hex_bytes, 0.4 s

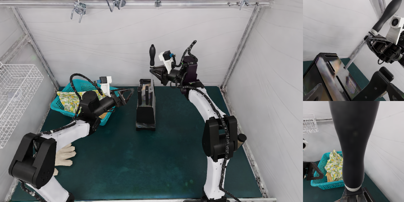R 9 537 652, -90 7 42, 43 4 90, 10. L -111 592 570, 74 -5 67, 52 -59 -62, 92. Camera 878, 0 76 65, 100 -1 0

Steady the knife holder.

5AE8008218137E47E5FFF6B9947727B388178DE000
